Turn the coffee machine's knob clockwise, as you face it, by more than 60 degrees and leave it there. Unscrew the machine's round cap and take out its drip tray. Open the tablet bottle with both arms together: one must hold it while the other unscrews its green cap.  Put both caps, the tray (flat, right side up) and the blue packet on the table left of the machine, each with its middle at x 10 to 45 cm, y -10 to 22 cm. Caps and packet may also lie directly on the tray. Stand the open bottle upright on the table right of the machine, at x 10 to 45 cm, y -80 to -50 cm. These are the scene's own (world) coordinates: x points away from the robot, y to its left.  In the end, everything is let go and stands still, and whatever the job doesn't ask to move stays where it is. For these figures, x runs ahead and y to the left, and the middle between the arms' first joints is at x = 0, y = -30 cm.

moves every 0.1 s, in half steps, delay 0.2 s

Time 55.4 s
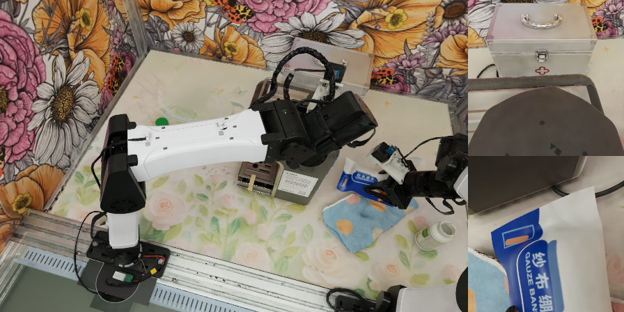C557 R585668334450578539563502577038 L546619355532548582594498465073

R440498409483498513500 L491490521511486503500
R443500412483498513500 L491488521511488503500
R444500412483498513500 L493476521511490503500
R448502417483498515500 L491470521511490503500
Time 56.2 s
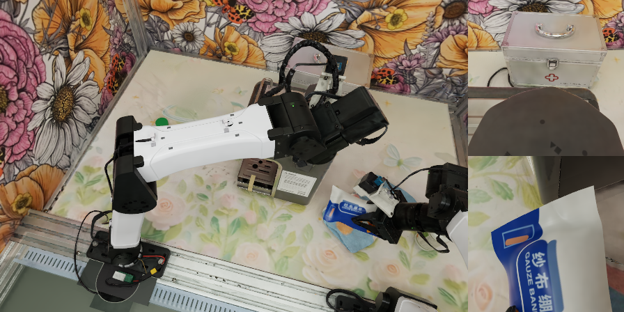C557 R573667316447578535561507579038 L545615355527547584595499469073

R465502447485500514500 L491468521509490502500
R469500455485498514500 L489478520509490504500
R470500459485498512500 L487478520508490506500
R470502460487498514500 L484478519508490506500
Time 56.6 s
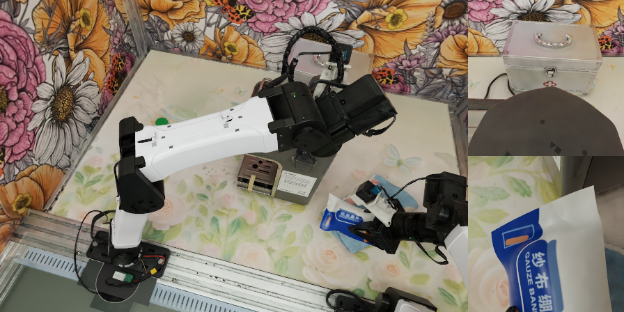C557 R570667310447578533561508579038 L546610356528546585595498470073

R472502460487500514500 L486474518508492506500
R475502461487500514500 L484476519508492506500
R476500465487500512500 L484484519508492506500
R477500469489500511500 L484490519506492507500
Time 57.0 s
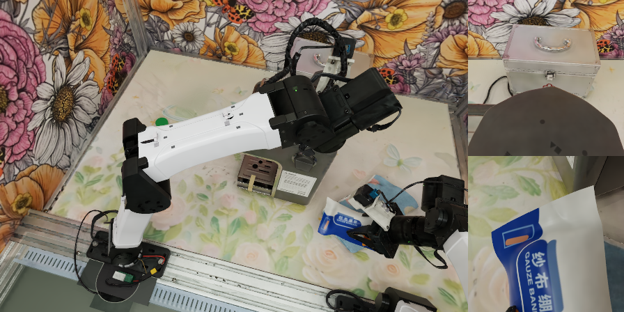C557 R569668308446578532561510579038 L546607356528545585595497470073

R478500473489500511500 L486496518507492509500
R480502474489500511500 L486494518506492507500
R482502474489500511500 L488494518508492506500
R482502474489498511500 L488494518508492506500
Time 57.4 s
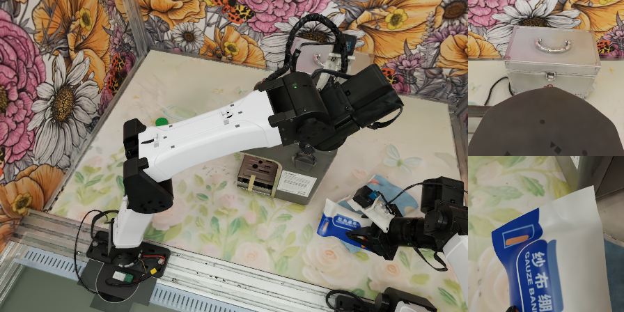C557 R569667308446578532561510579038 L546606356527546585595498470073

R482502474489498511500 L488494518507492504500
R482502474489498511500 L488492518507492504500
R483502476489498511500 L488494518507492504500
R483502476489500511500 L488492518507492504500
R483502478491500511500 L488494518507492504500
R485500481492500510500 L488492518507492504500
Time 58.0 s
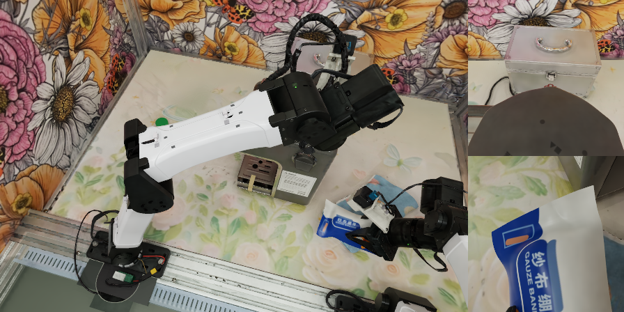C557 R568668307445578531561512578038 L546606356527546585595498470073

R487500483494498508500 L488492518507492504500
R487498483494498508500 L488494518507492504500
R487498483494498508500 L488492518507492504500
R488498485494500508500 L488494518507492504500
R488498485494500508500 L488492518507492504500
